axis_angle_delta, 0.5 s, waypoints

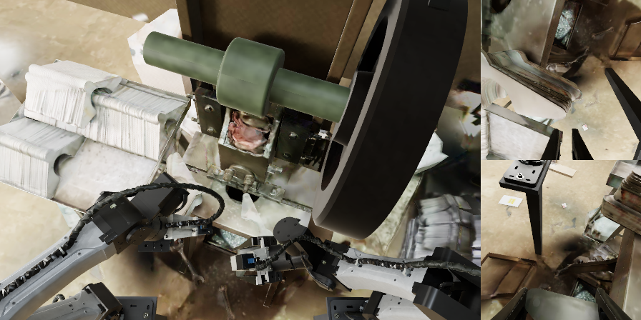R 113 4 51, -1 83 -56, 98 12 16, 62. L 175 170 126, 22 -8 -97, -97 0 -22, 13. Camera -35 10 895, 45 -1 -90, 0 -100 1

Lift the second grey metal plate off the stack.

right position: 6.5 -10.0 -0.9; rotation: -0.18 0.37 -0.91 16.5; gripper: 5.1
left position: 0.0 0.0 0.0; gripper: 1.2
